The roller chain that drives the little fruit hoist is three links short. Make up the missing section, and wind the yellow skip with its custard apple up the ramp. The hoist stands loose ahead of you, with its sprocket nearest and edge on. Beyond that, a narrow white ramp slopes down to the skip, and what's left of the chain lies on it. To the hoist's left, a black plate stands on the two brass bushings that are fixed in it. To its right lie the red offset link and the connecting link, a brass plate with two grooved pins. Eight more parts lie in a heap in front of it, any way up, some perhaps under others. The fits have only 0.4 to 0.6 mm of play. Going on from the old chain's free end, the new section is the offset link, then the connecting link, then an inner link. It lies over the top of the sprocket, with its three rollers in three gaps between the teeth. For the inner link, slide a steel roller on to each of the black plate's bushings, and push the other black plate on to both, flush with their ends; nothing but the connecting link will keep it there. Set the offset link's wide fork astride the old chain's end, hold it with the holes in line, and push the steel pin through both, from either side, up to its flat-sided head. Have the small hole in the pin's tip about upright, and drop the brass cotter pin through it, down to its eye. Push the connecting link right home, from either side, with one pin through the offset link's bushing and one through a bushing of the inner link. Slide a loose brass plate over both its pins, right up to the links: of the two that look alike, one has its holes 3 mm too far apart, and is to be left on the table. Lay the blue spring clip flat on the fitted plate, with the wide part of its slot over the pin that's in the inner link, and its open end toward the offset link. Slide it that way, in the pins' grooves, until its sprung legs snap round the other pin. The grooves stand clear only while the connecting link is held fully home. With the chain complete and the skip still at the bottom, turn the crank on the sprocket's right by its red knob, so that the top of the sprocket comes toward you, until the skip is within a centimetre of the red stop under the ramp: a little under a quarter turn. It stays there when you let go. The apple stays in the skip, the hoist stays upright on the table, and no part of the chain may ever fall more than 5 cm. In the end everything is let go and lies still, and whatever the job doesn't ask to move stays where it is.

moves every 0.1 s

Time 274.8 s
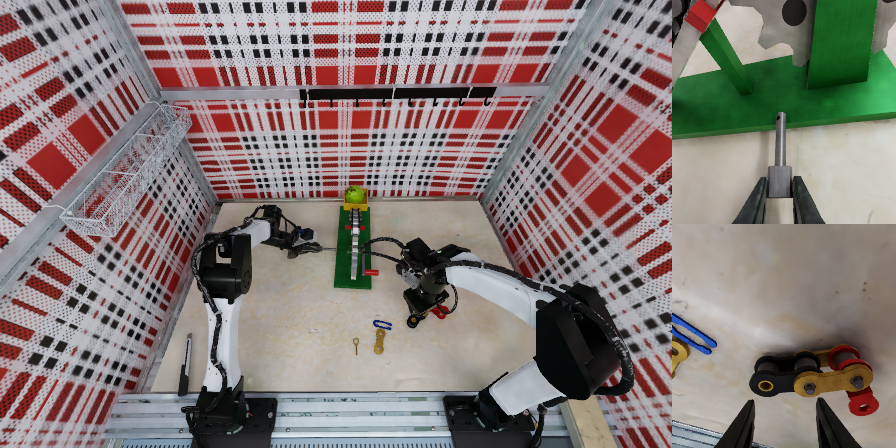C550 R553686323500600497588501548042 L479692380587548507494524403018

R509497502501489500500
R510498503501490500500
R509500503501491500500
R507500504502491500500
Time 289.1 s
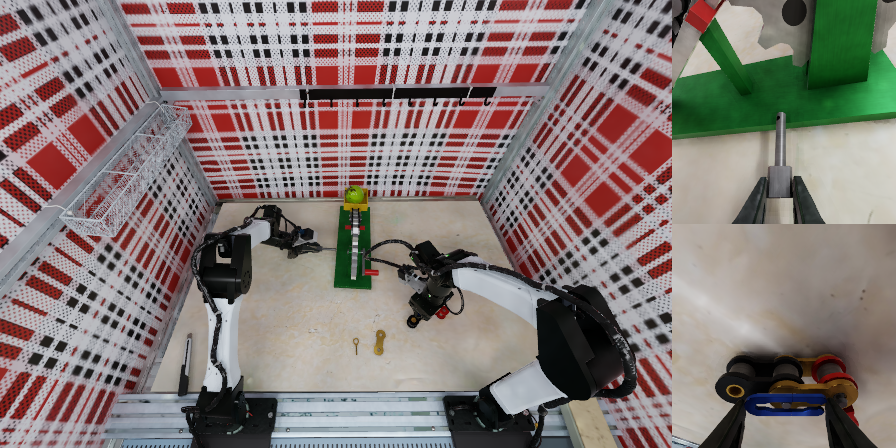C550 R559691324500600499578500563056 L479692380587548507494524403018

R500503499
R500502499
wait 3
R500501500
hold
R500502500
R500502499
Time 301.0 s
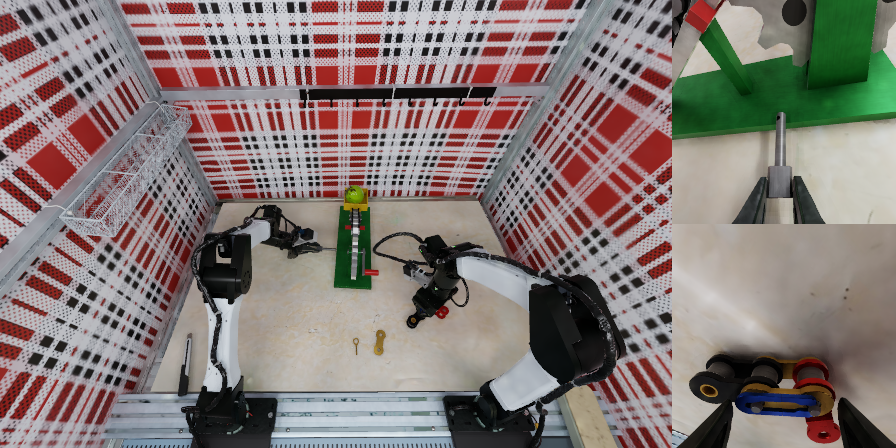C550 R563692327496600493578508562074 L479692380587548507494524403018

hold
hold
hold
hold
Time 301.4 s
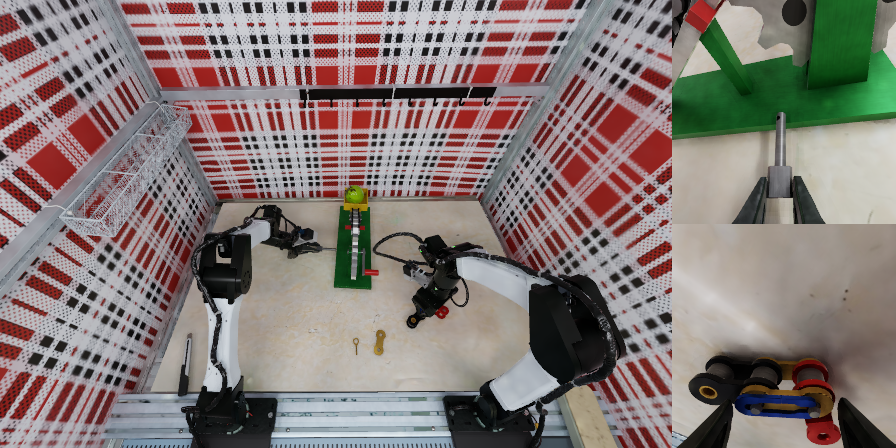C550 R563692327496600493578508562074 L479692380587548507494524403018

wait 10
R500501500
hold
hold
hold
hold
hold
hold
hold
R501500500
R502500501
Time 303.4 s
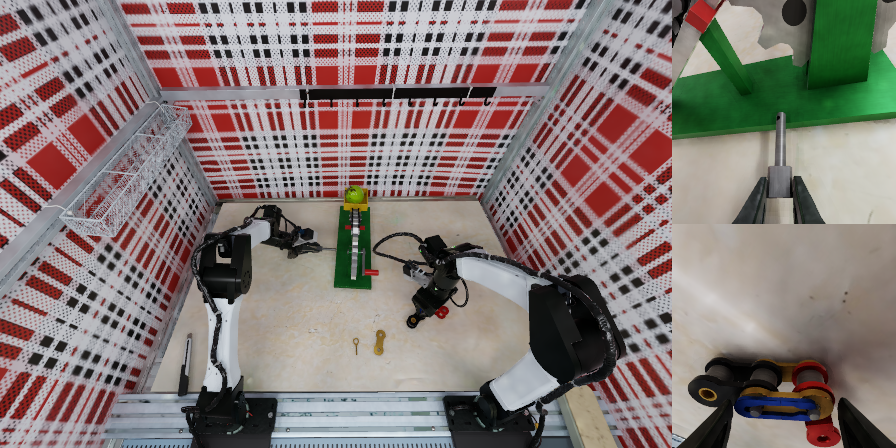C550 R562692327495600494578507562074 L479692380587548507494524403018

R503500502500500500485
R504500502500500500485
R504500502500500500491
R503500501
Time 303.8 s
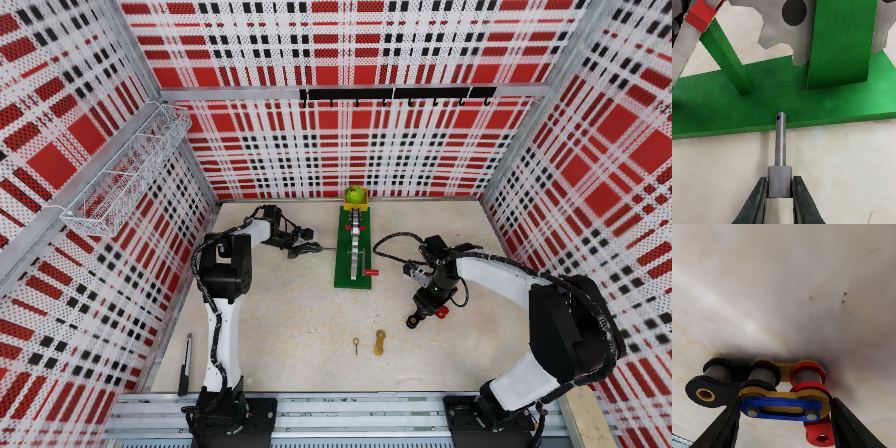C550 R562692327495600494578507562063 L479692380587548507494524403018

R502500501
R502500501
R502500501500499500506
R502500501
R502500501
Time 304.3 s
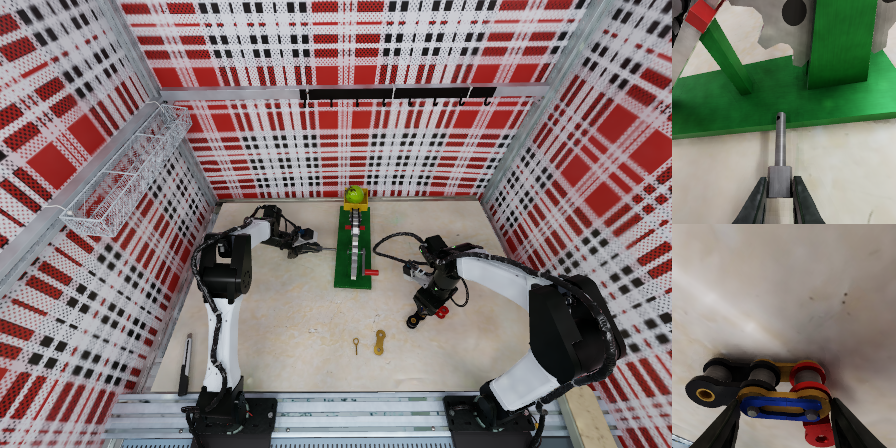C550 R563692327495600494577508563063 L479692380587548507494524403018

hold
hold
hold
hold
hold
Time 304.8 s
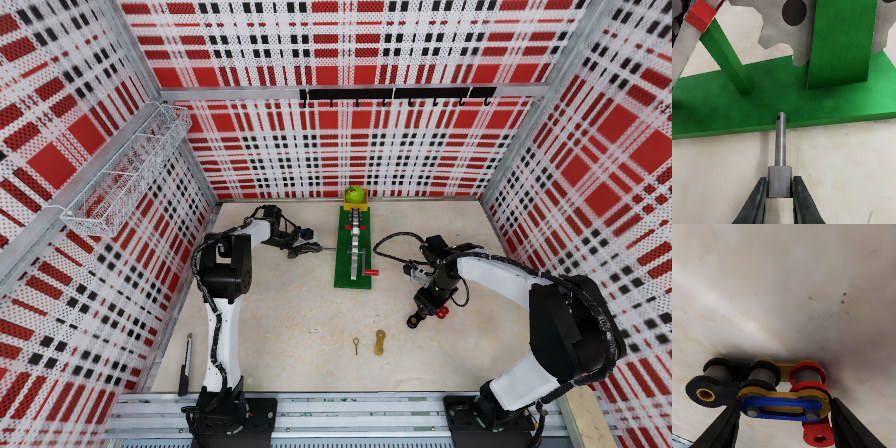C550 R563692327495600494577508563063 L479692380587548507494524403018

R501500501500501499514
R501500500500501499511
R500500500500501499507
hold
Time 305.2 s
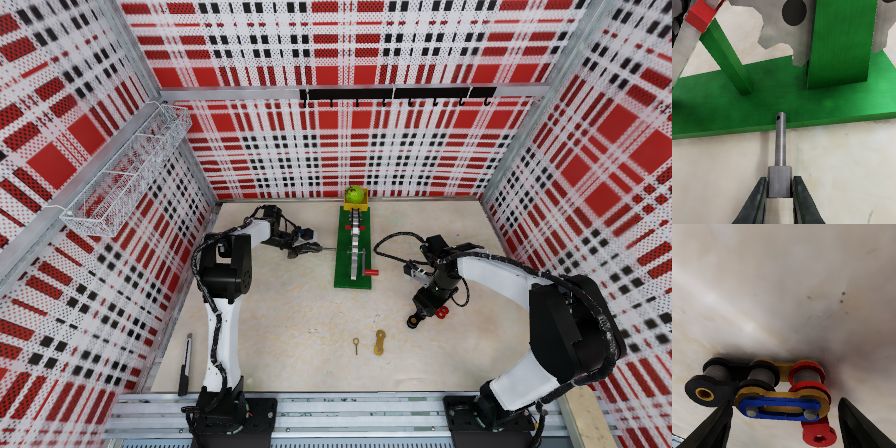C550 R563692327495600494577508563075 L479692380587548507494524403018

hold
hold
hold
hold
hold
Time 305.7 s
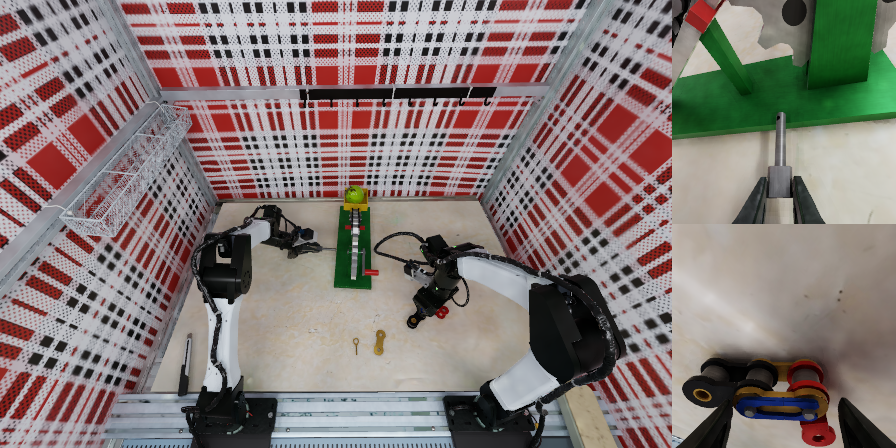C550 R563692327496600494578507562075 L479692380587548507494524403018

hold
R500494500
R500487500
R501482500500498500500
